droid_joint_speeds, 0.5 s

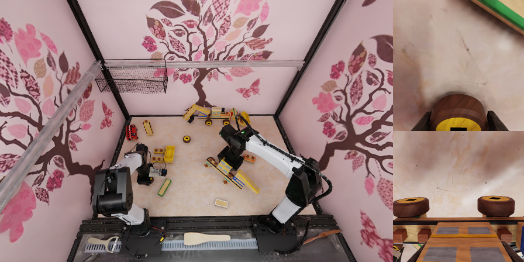R joints 35 97 84 -72 -9 77, 251 -97 153, -3 19 -98, -67 -73 -12, 63. L joints 5 90 47 -47 0 93, 240 326 22, 0 0 -100, -100 -3 0, 51. Camera -123 63 887, 63 -1 -77, -2 -100 0

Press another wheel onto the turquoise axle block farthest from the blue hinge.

[0.00, 0.00, 0.00, 0.00, 0.00, 0.00, 0.46, -0.54, -0.51, -0.30, 0.23, -0.11, -0.28, 0.59]
